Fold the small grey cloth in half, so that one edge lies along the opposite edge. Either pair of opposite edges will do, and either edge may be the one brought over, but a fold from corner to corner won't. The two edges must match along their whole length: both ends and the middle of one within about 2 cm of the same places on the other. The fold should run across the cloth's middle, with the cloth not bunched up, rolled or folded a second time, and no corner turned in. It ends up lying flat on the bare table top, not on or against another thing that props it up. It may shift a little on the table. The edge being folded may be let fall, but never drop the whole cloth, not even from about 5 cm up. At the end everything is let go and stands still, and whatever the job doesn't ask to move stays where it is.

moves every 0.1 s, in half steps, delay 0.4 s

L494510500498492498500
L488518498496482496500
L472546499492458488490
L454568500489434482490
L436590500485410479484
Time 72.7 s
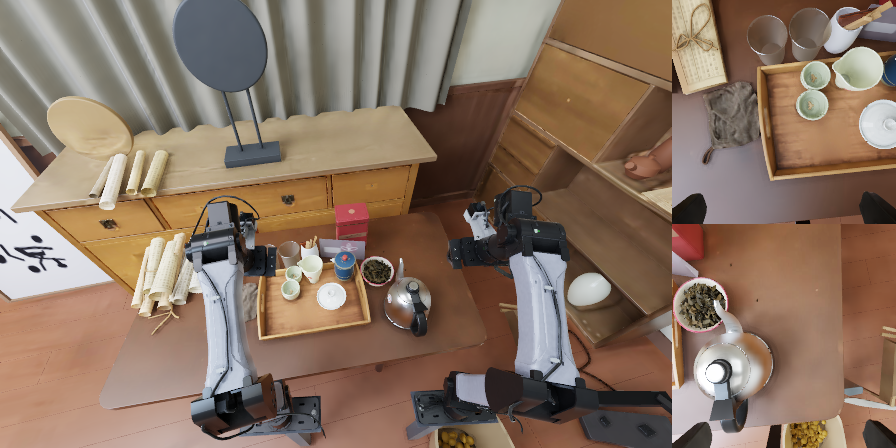C547 R579647354498588548600500505092 L442648350497589545600502502092

L424598503485392477489
L418604505483382475484
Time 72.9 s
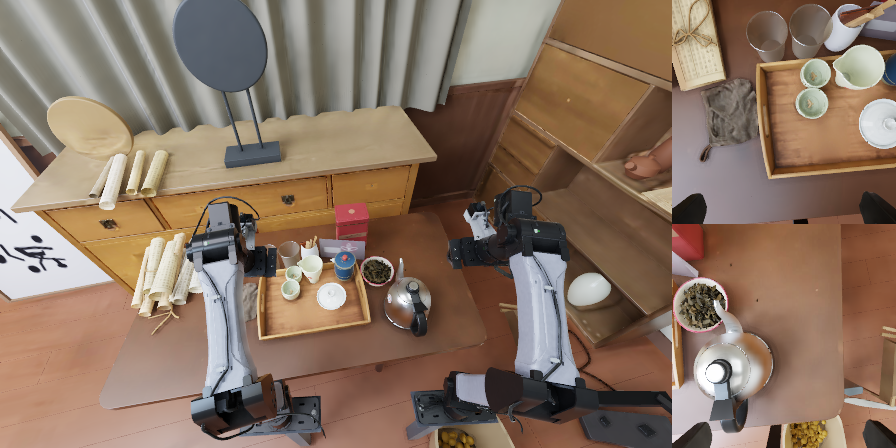C547 R579647354498588548600500505092 L442651350497591542600499507088

L416610505483378475489
L416610503483376477484
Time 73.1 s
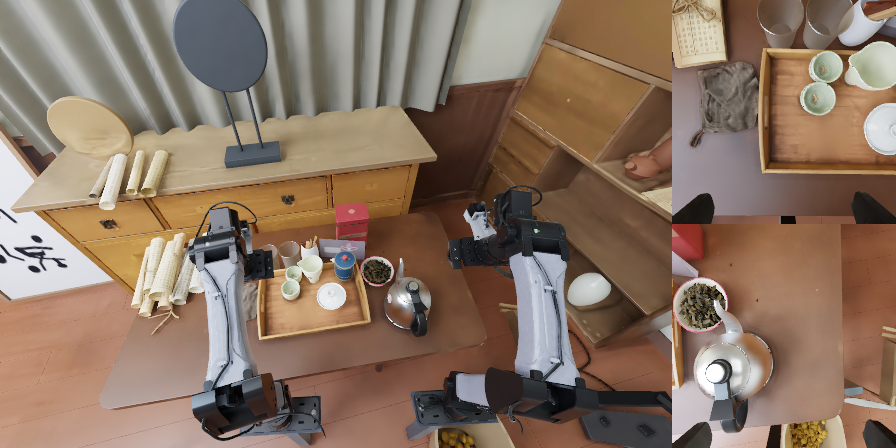C547 R579647354498588548600500505092 L438658349495593536596495526078

L420610501483376477489
L424606501483378479485
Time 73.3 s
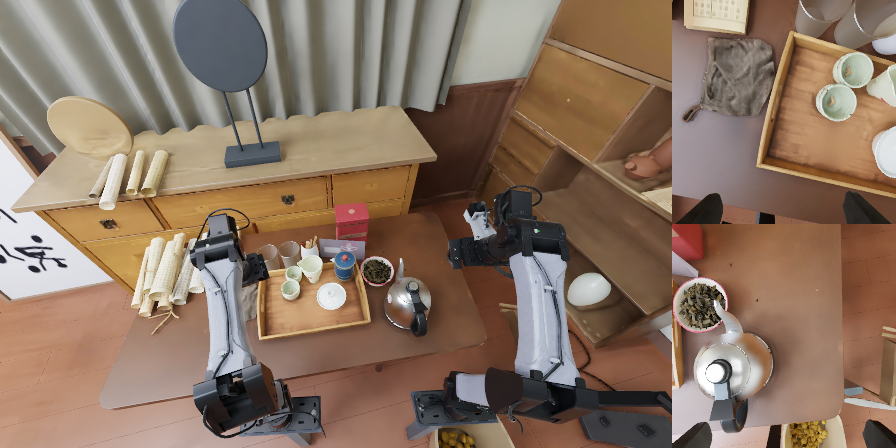C547 R579647354498588548600500505092 L433667348493596528585492551068

L428604499481382479491
L440590496483398481490
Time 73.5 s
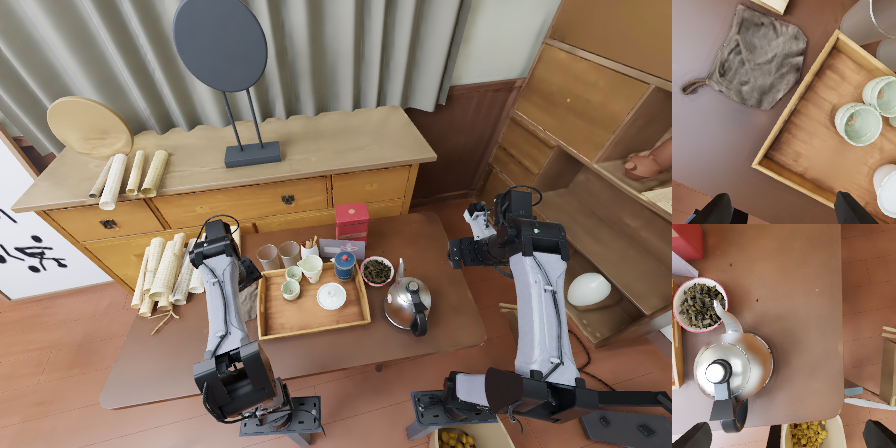C547 R579647354498588548600500505092 L427676348493598519566491575058

L450576494485412485494
L468550495490436488494
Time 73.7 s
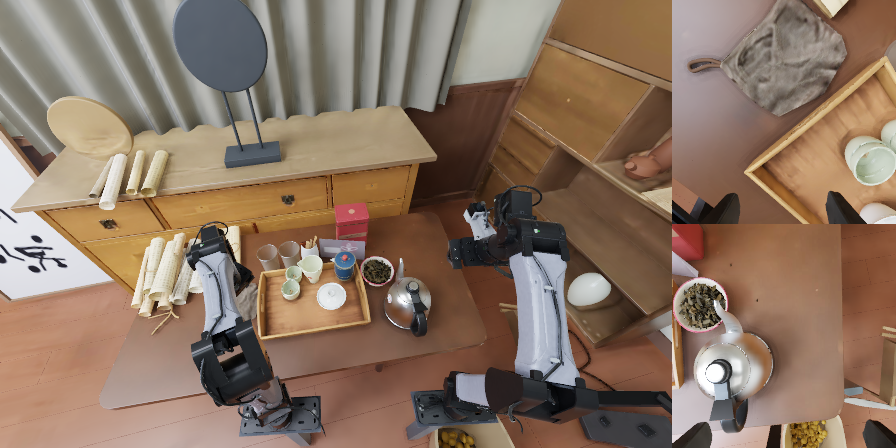C547 R579647354498588548600500505092 L421685348495599511540492591048

L480532497494452490500
L492514498496470494500
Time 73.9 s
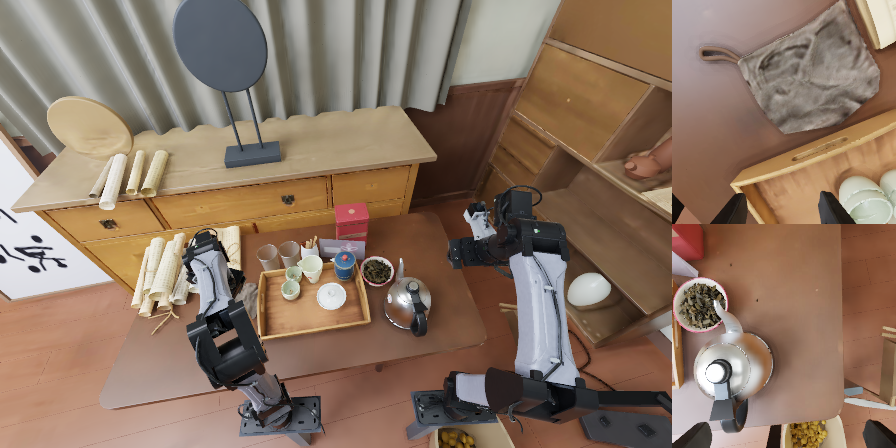C547 R579647354498588548600500505092 L417691348497600506520495598043

L498504500498482496500
L500498500498490496500
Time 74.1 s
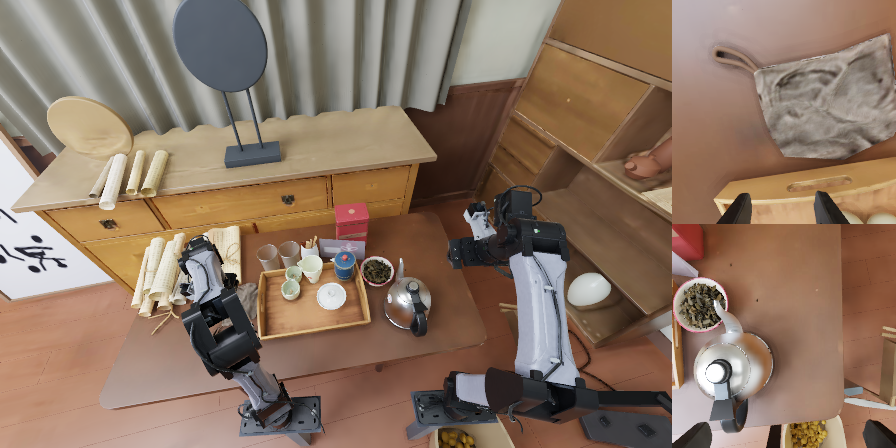C547 R579647354498588548600500505092 L412698348500600501496499600037

L502498500500492496500
L502498500498494496500
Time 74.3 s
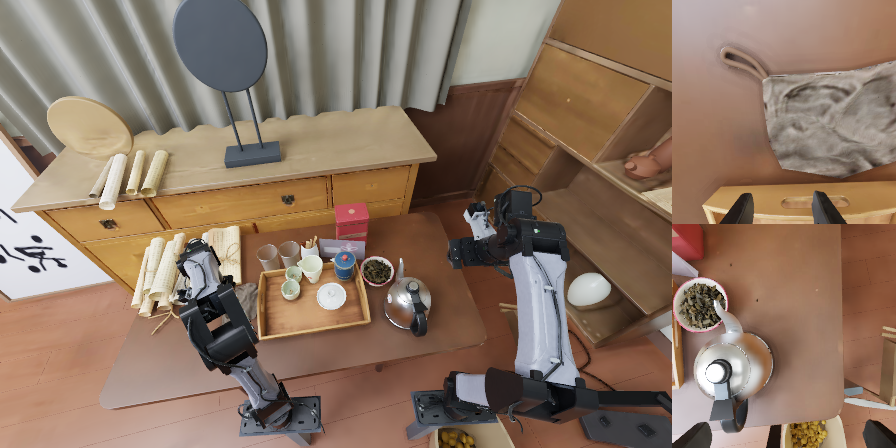C547 R579647354498588548600500505092 L411700347501600500488500599036

L502498500498496496500
hold
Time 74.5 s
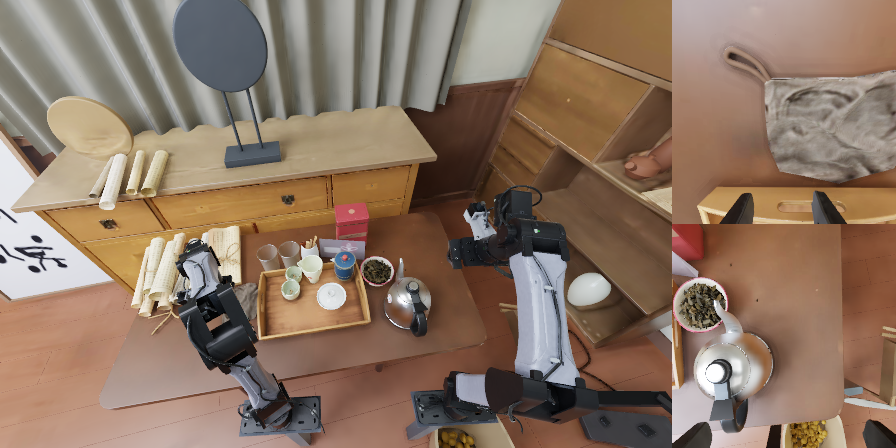C547 R579647354498588548600500505092 L411700347501600500486500599036

L504500496
L506500492
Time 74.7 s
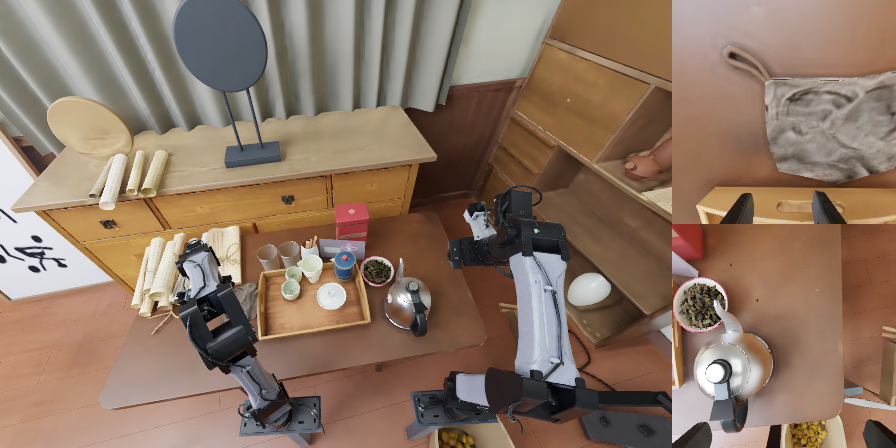C547 R579647354498588548600500505092 L411700347501600500485500599036

L506500492
L506500492
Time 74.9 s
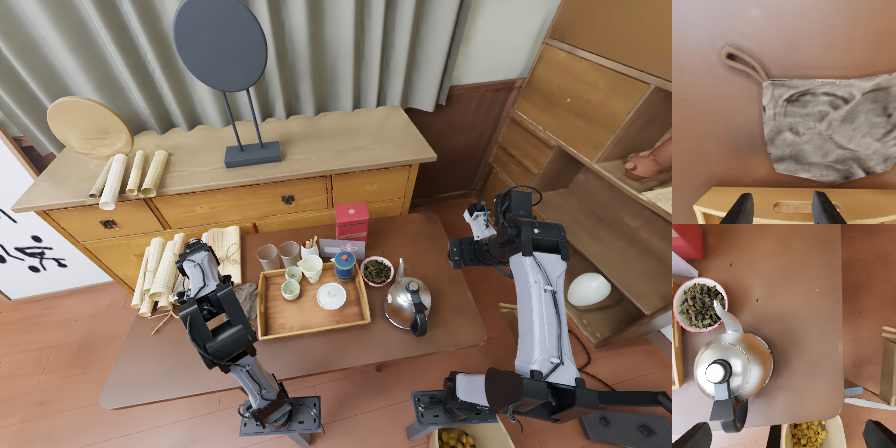C547 R579647354498588548600500505092 L410700348501600500484500599036

L506500492
L504500494
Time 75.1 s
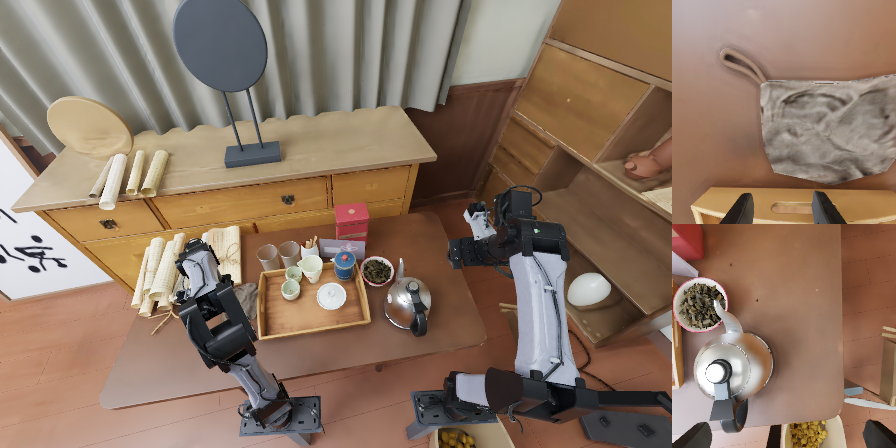C547 R579647354498588548600500505092 L410700348501600500484500599036

L504500496
hold
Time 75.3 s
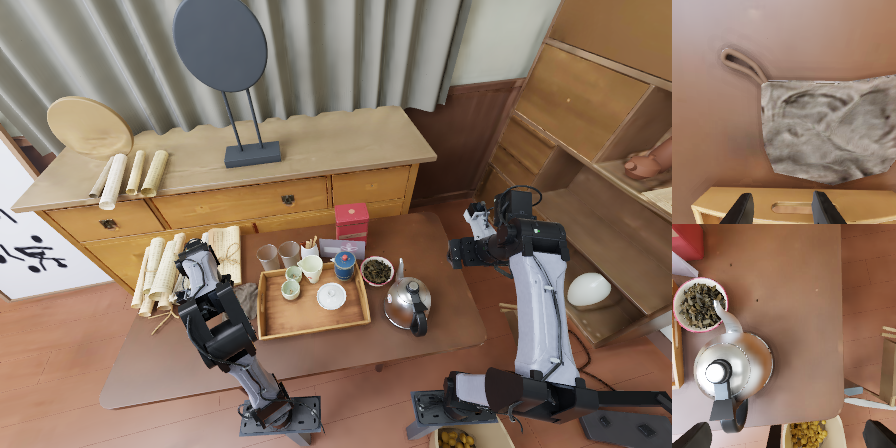C547 R579647354498588548600500505092 L410700348501600500483500599036

hold
hold
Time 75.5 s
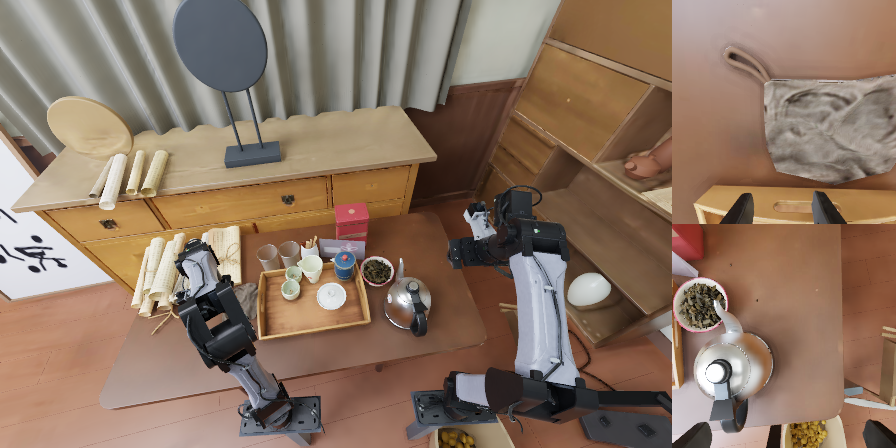C547 R579647354498588548600500505092 L411700348502600499483501599036

hold
L502514494
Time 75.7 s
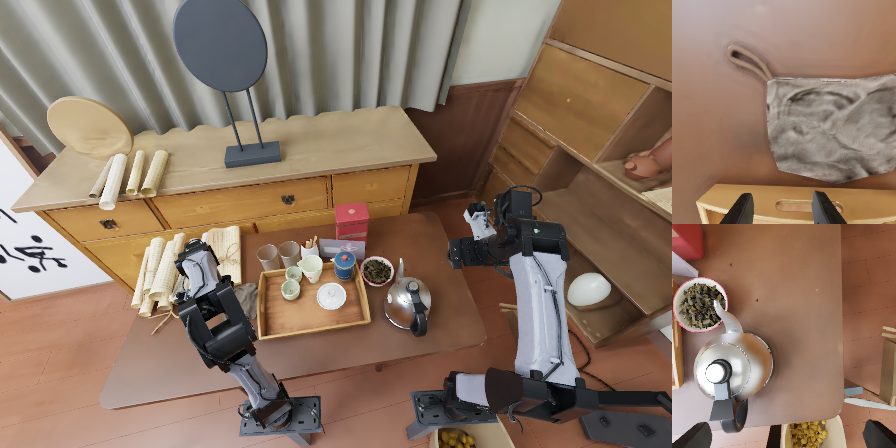C547 R579647354498588548600500505092 L411700347502600499483502599036

L504530490
L505552482
L505568480
L500570488508500504500
L494568498512500508500
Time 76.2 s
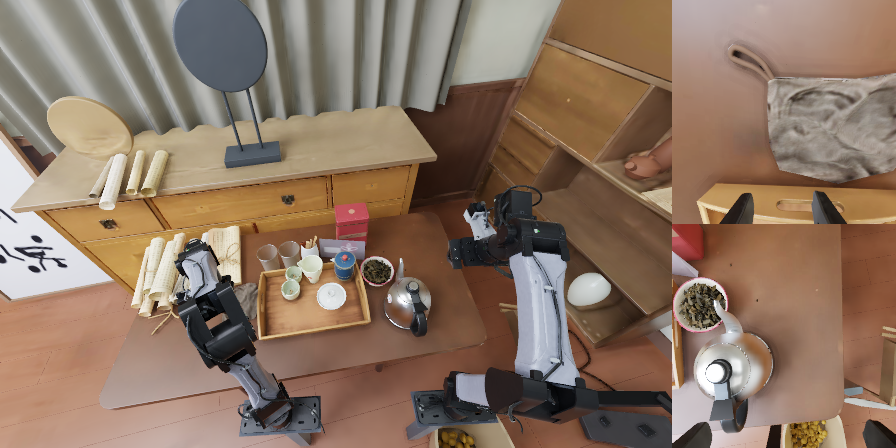C547 R579647354498588548600500505092 L411701346503600498483503599036

L490560506514502509500
L488552512514502509500
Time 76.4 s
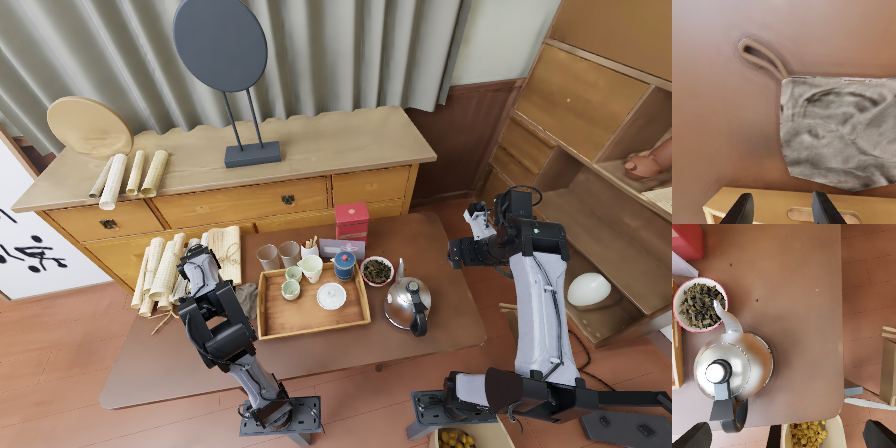C547 R579647354498588548600500505092 L413706343505600494483507598036

L487544517512502510500
L487540517510504508500
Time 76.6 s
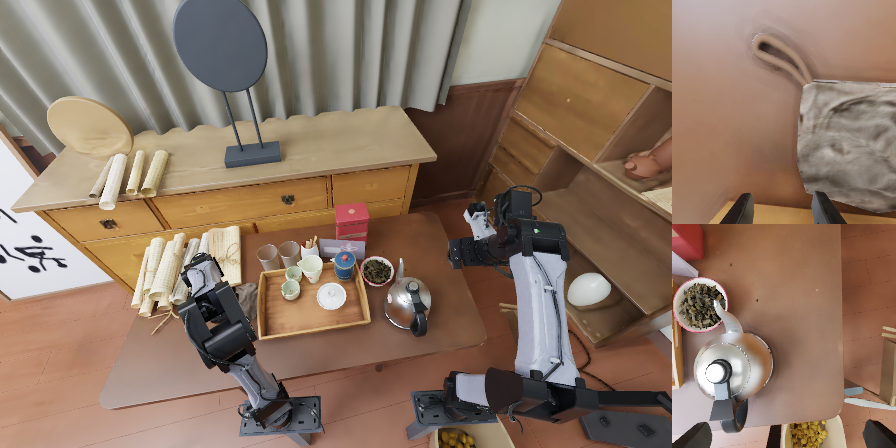C547 R579647354498588548600500505092 L414712340506600493482508598036

L491538514508504506500
L494538508506502506500
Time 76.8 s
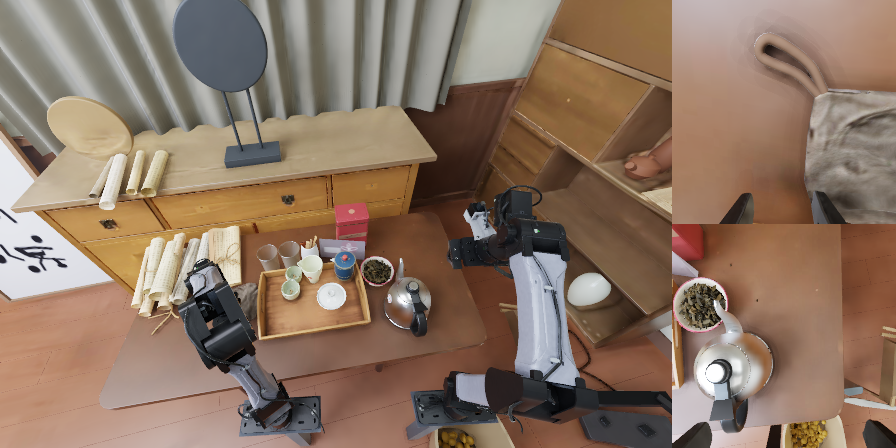C547 R579647354498588548600500505092 L414715340506600494482507598036

L494534506506502504500
L496530506506502504500
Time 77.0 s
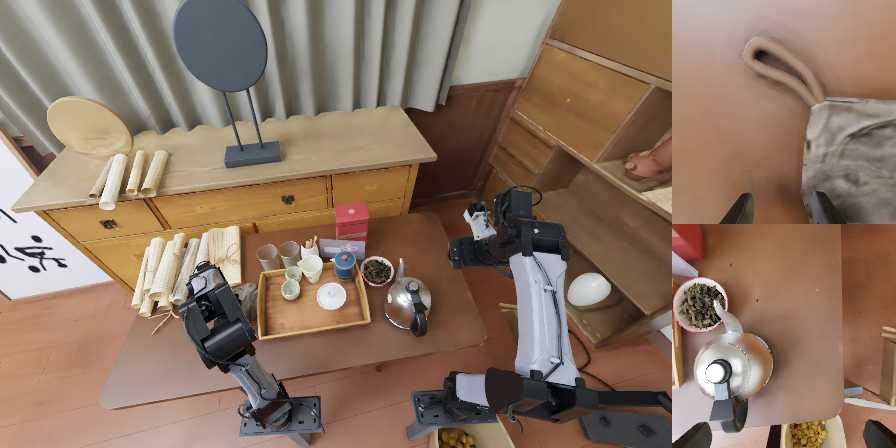C547 R579647354498588548600500505092 L413718341504600496482504598036

L496526506504502504464
L496524506504504504464
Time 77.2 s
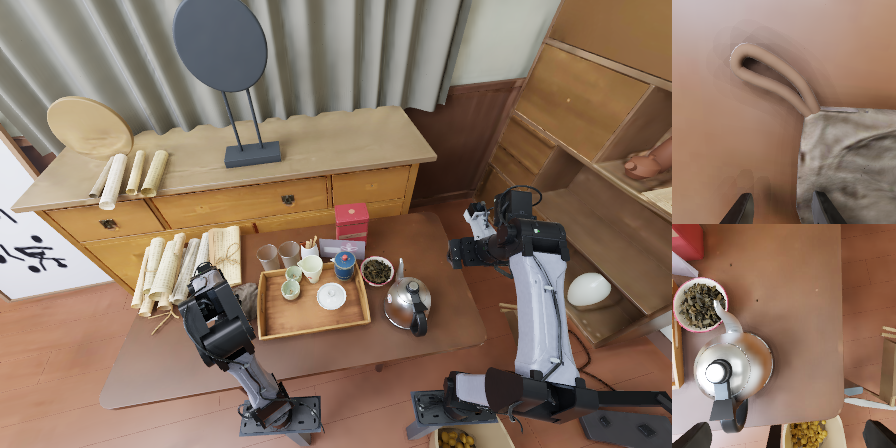C547 R579647354498588548600500505092 L413720341504600497482504598036

L500524496500502502485
L502524494498502502492
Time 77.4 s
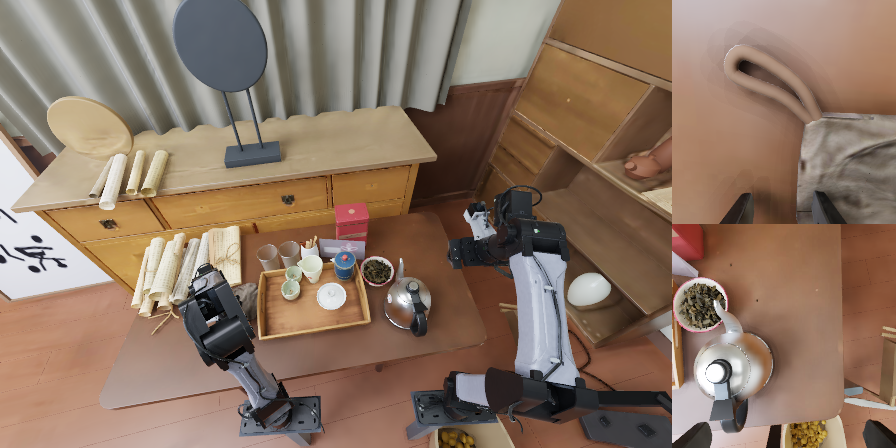C547 R579647354498588548600500505092 L413721341504600497482503598036

L502524494498502502492
L502524494498502502492
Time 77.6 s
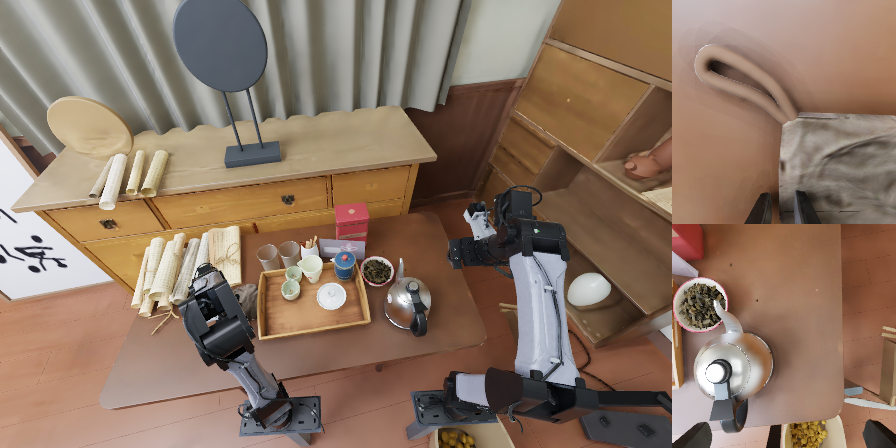C547 R579647354498588548600500505092 L413721343503600500482500598009

L502522492
L502522494
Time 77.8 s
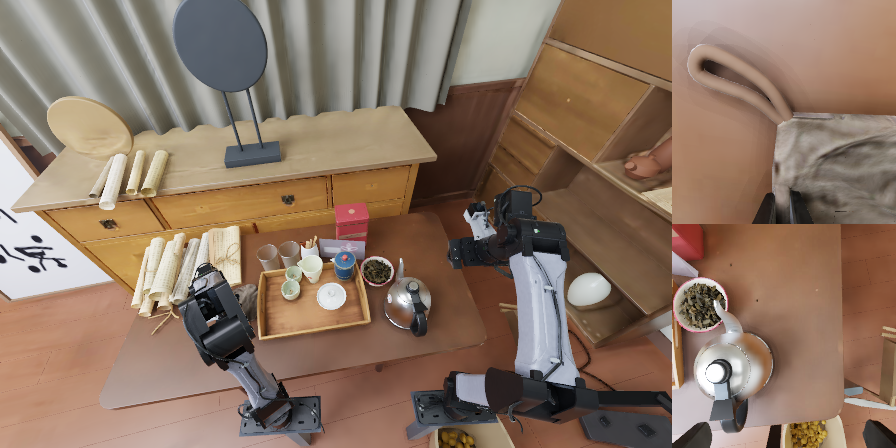C547 R579647354498588548600500505092 L413721343503600500482500598009

L502522494
L502522494
L502522494
L502522494
L502522494
L502522494
L502522494
L502522494
L502522492
L502522494
L502522494
L502500494
L502478494
L502450494
L500424496494500500492
L496400506492500500492
L493388516492498502492
L491404528488496500492
L493424534480494499492
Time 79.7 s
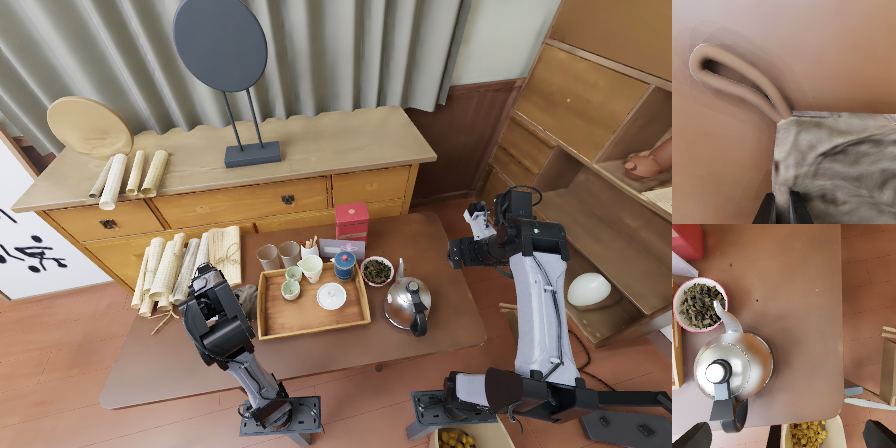C547 R579647354498588548600500505092 L413719343505600498482502598009

L494462546474492495492
L494486548472492495492
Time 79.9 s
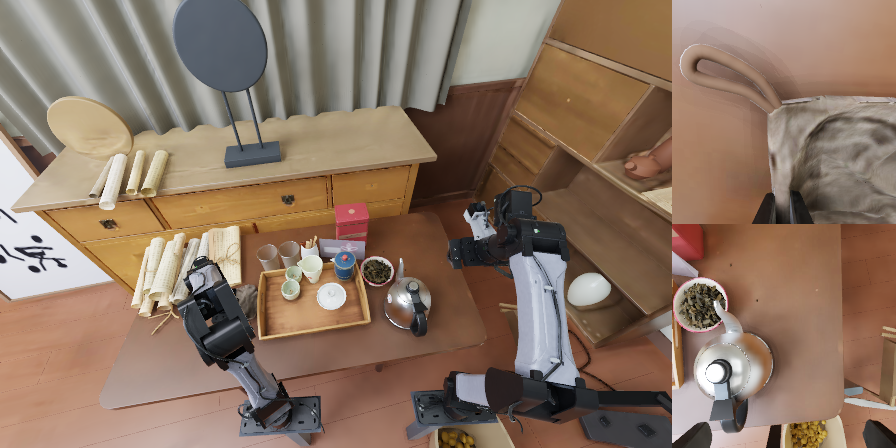C547 R579647354498588548600500505092 L411710346504600500481501598009

L492508546472492497492
L490516544474492499492
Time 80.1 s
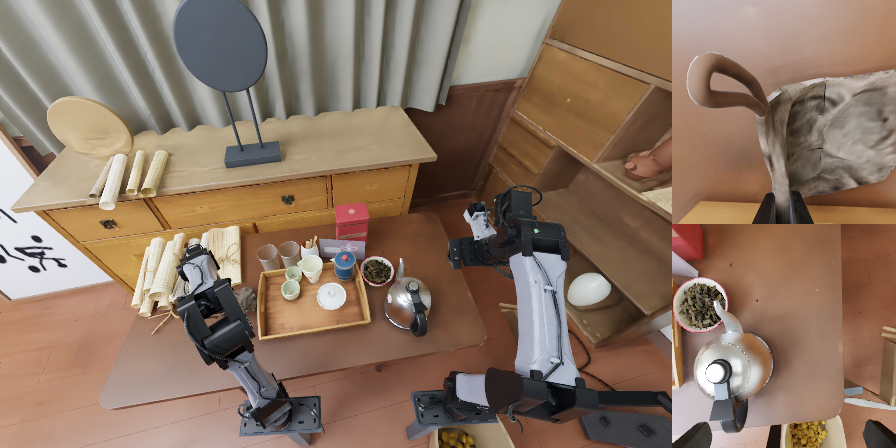C547 R579647354498588548600500505092 L408703352503600500480501598009

L489532538476492501492
L491546534478494501492
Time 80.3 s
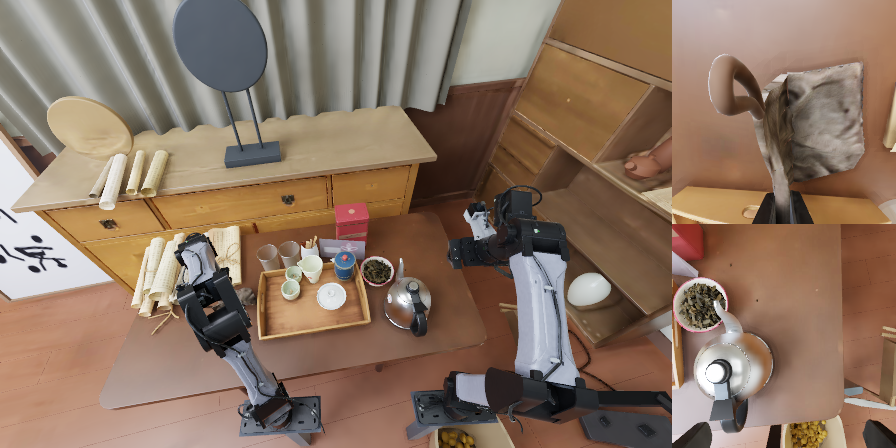C547 R579647354498588548600500505092 L407702357505600497480504598009

L493544526482496501492
L493536526486496503492
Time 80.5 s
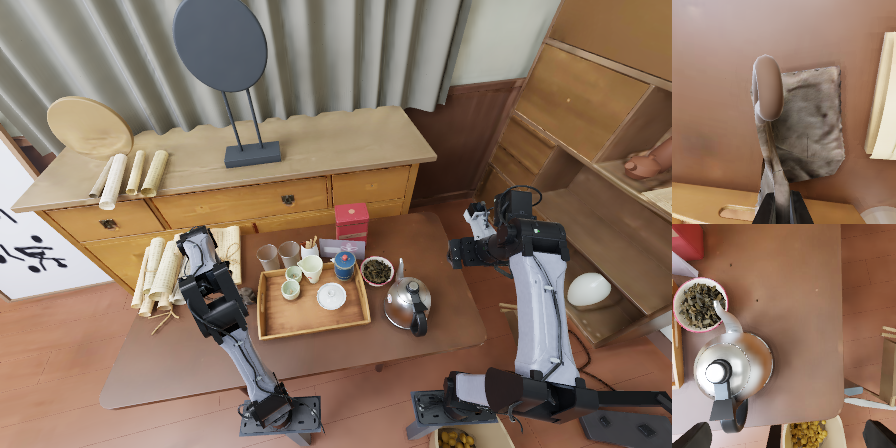C547 R579647354498588548600500505092 L406704364507599492478510597009

L495514518490498504492
L495510518494500506492
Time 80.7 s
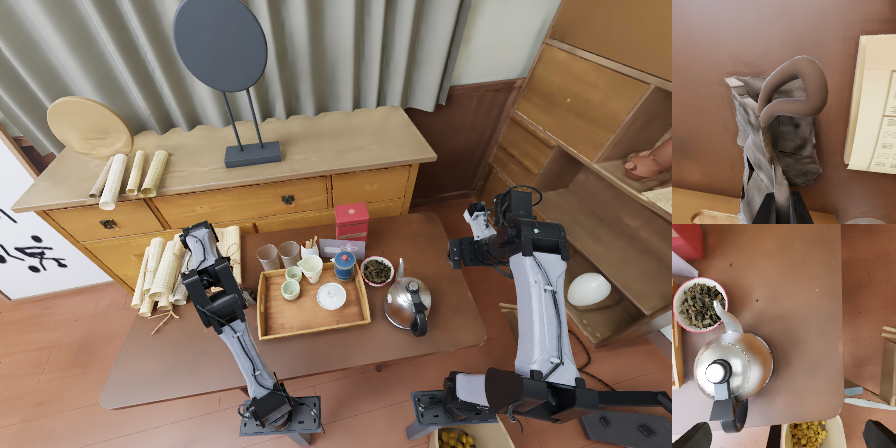C547 R579647354498588548600500505092 L405707368508599490477512596009

L500508506492500504492
L502500498492500504492
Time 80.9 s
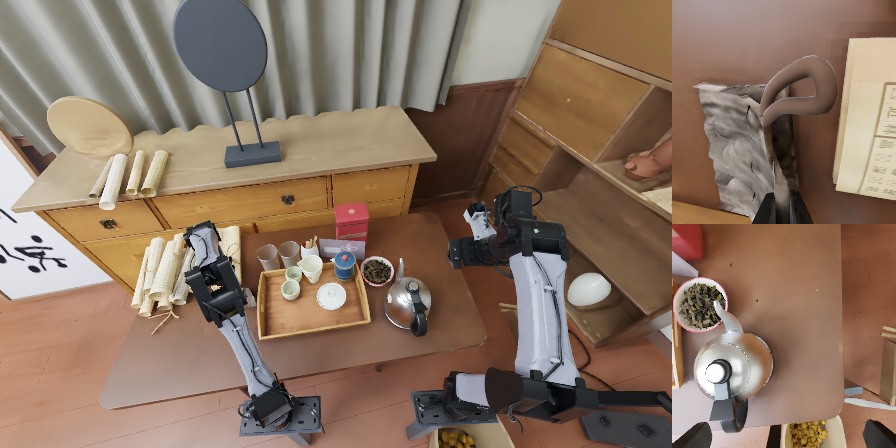C547 R579647354498588548600500505092 L404712371510599486475516596009

L502496494492500504492
L502498492492500504492
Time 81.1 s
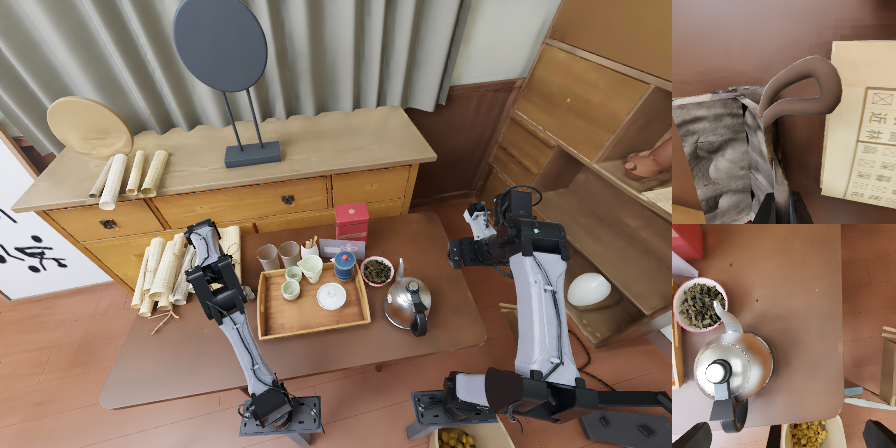C547 R579647354498588548600500505092 L403713374509599487475515596009

L502498492492502504492
L502498492492502504492
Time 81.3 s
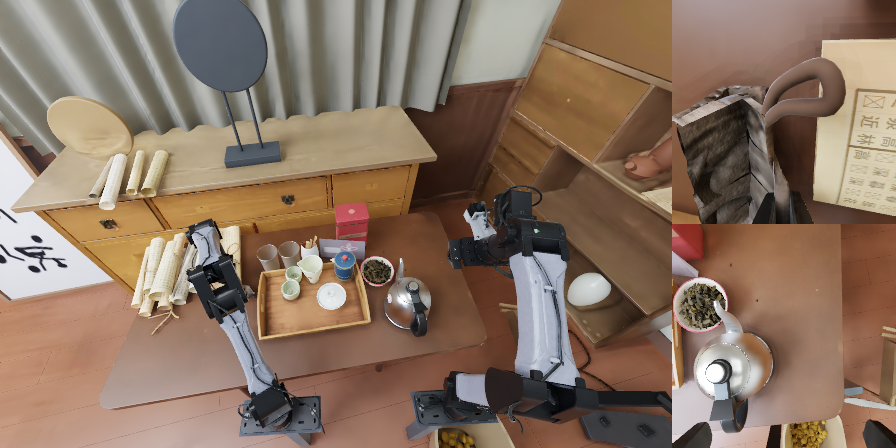C547 R579647354498588548600500505092 L403714375509599486475516596009

L502498492492502504492
L502498492494500502492
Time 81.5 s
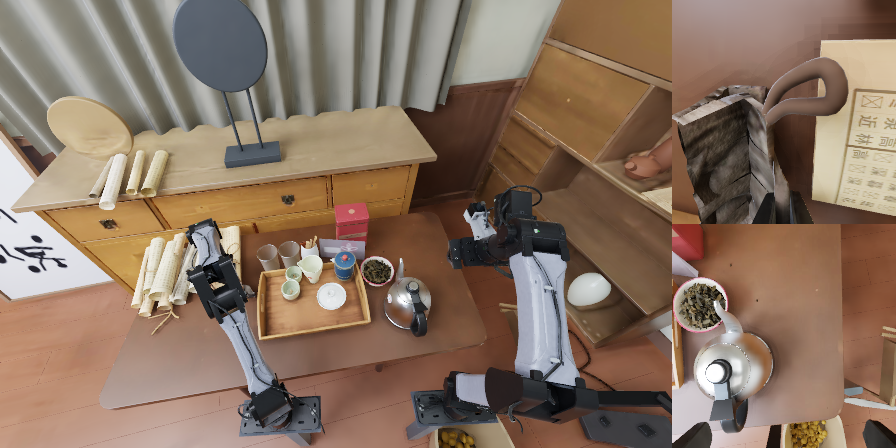C547 R579647354498588548600500505092 L403714375509599486475516595009

L500498492
L500498494
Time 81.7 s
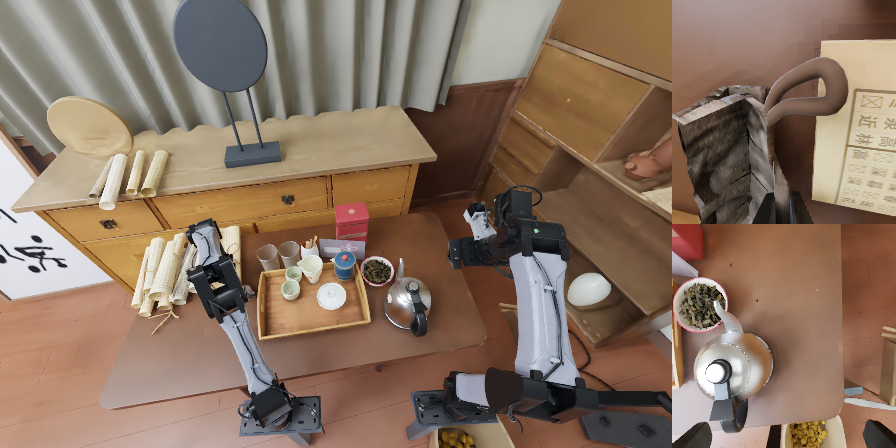C547 R579647354498588548600500505092 L403714375509599485475516595009

hold
hold
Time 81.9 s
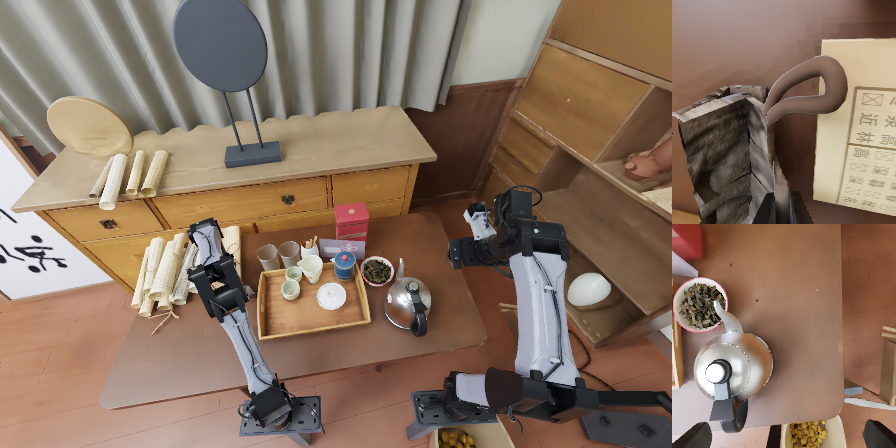C547 R579647354498588548600500505092 L403714375508598484475517595009

hold
hold
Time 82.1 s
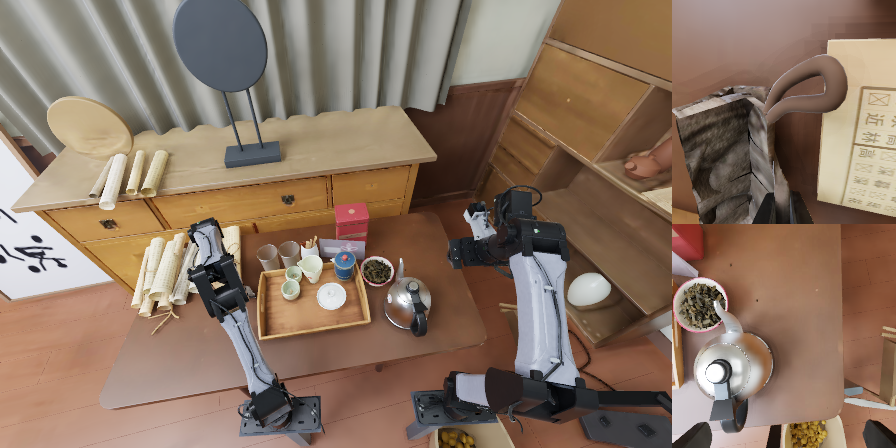C547 R579647354498588548600500505092 L403713374508598483475518595009

hold
L498500502502500500522
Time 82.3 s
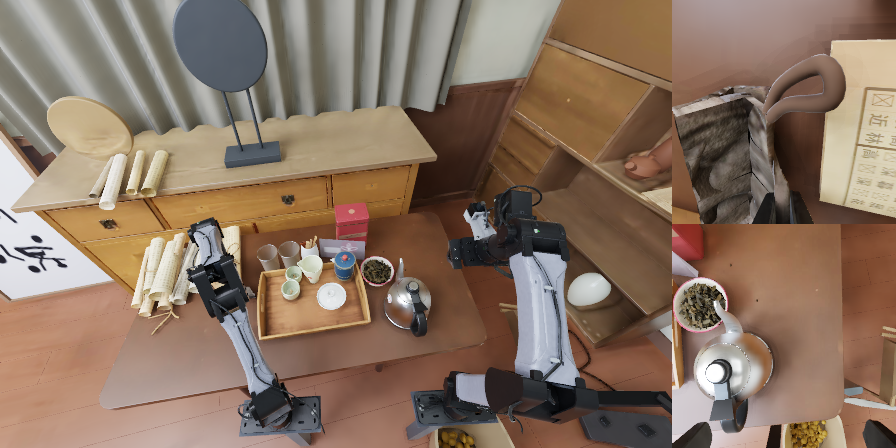C547 R579647354498588548600500505092 L403713374508598482475519595009

L498500502500500500522
L498500502500500500517
hold
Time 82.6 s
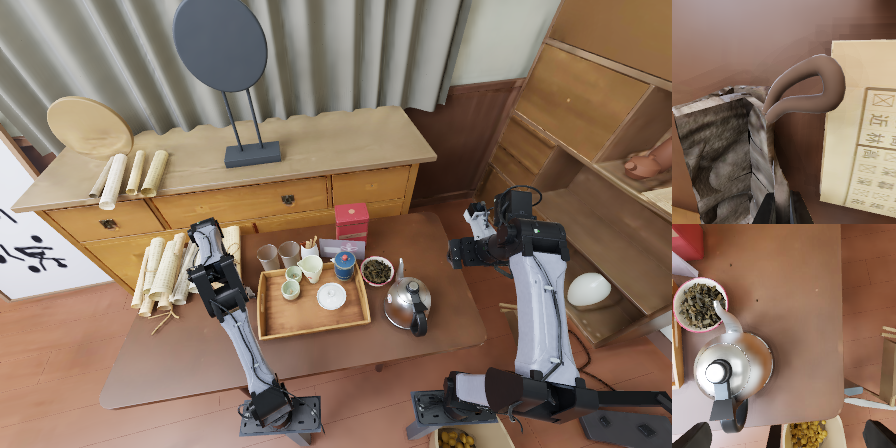C547 R579647354498588548600500505092 L403713374508598482475519595009

hold
hold
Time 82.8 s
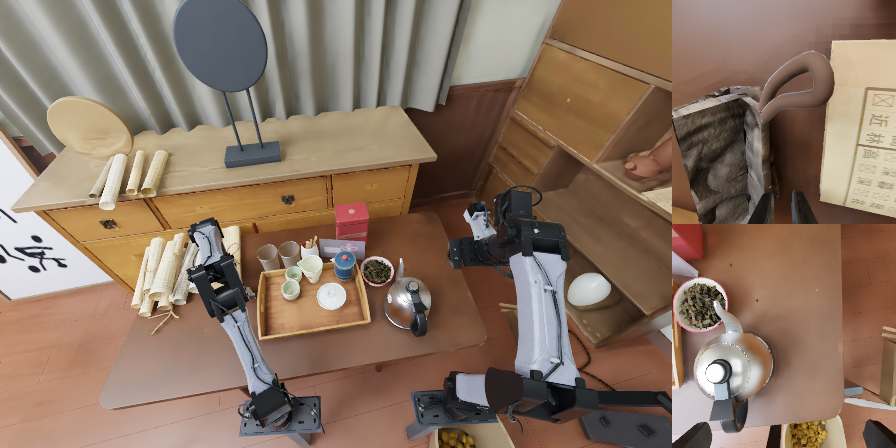C547 R579647354498588548600500505092 L403713374508598482475519595021

L502488500502500500500
L504474500504502502500
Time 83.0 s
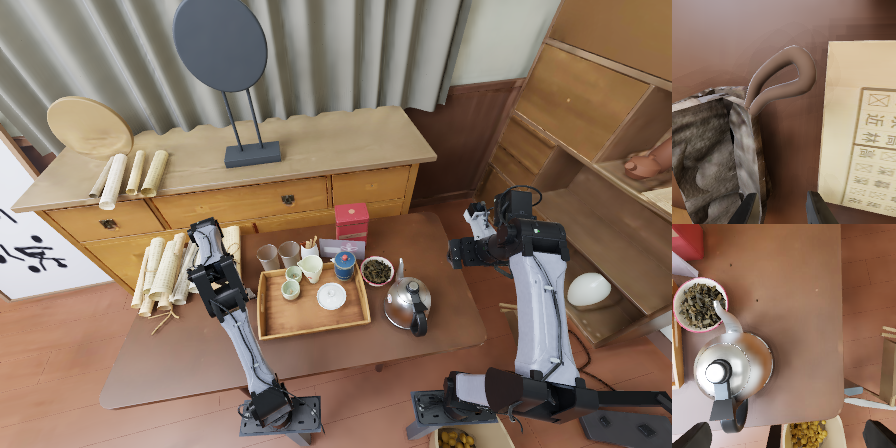C547 R579647354498588548600500505092 L403713374507598483475519595029

L506442496510502504510
L510412492516502505510
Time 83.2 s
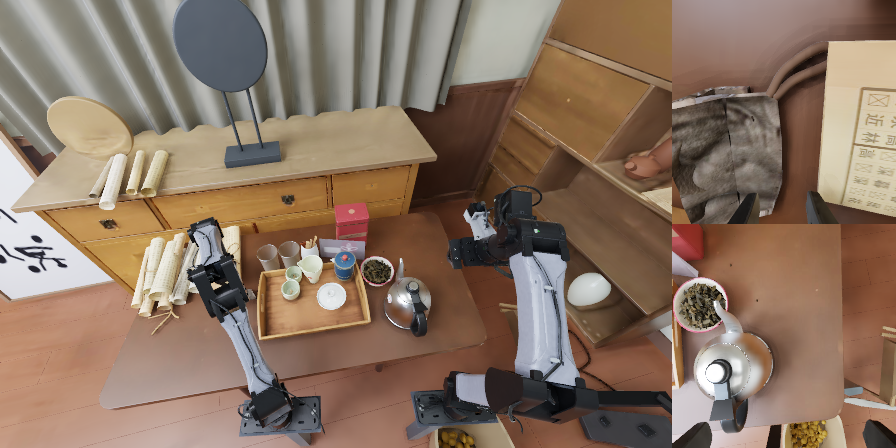C547 R579647354498588548600500505092 L403713374507598483475519595029

L513386475522502507515
L518372459526502507510
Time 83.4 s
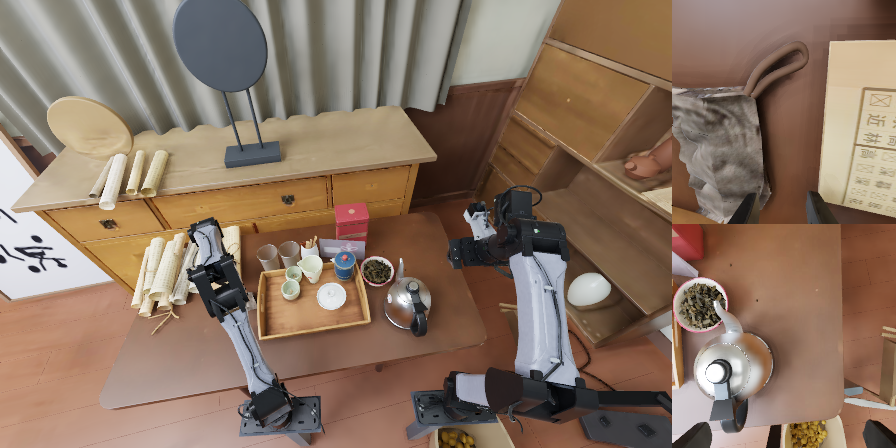C547 R579647354498588548600500505092 L403713374508598482475519595029

L520382447526502505514
L518402447526502505509
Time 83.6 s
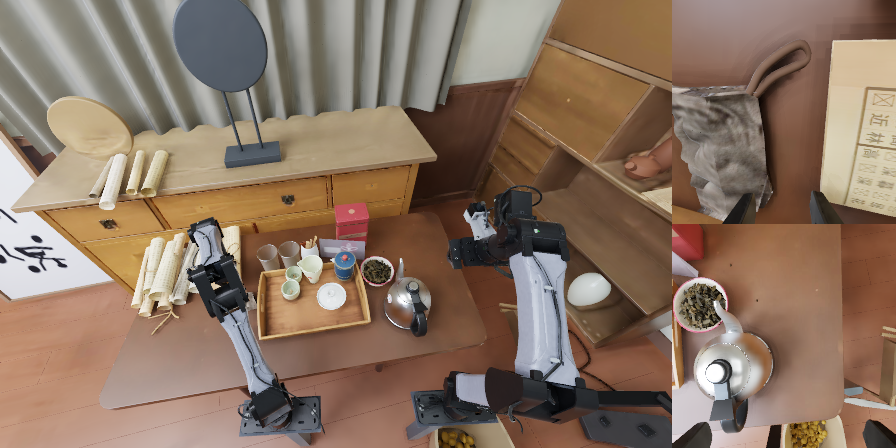C547 R579647354498588548600500505092 L403712374507598483475518595039

L511432462524504503508
L507454478522504503500
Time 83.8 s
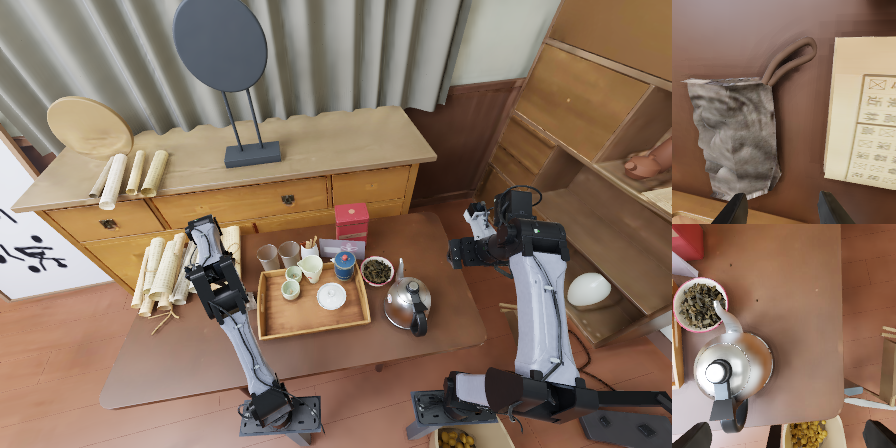C547 R579647354498588548600500505092 L405703370505599486474515596048

L502470502522506503500
L500480512520506501500
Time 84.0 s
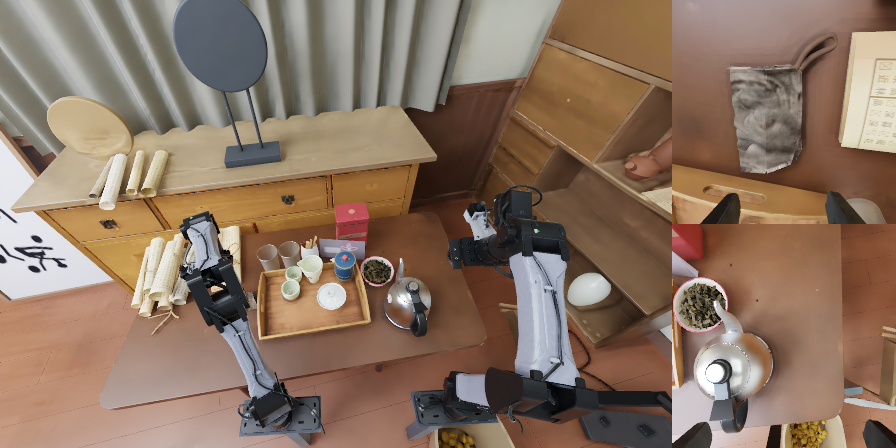C547 R579647354498588548600500505092 L407695365504599489473511596056

L497482518520506501500
L497482518520506501500
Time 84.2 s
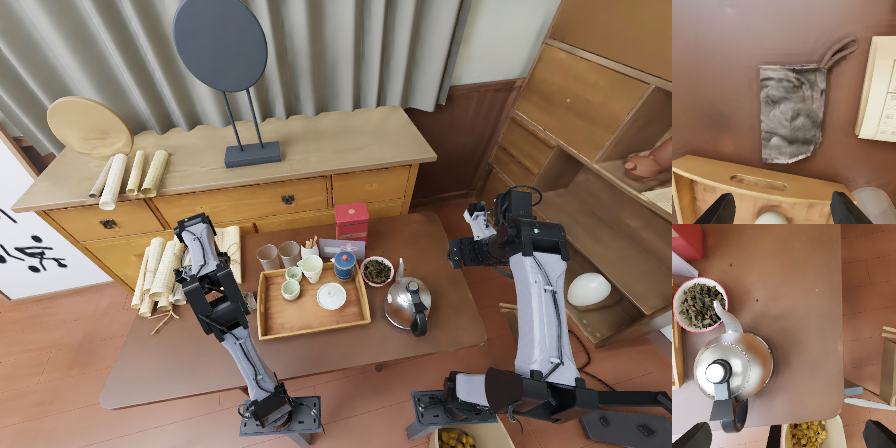C547 R579647354498588548600500505092 L408692360503599490473510596059

L499482518520506501500
L499480518520506501500
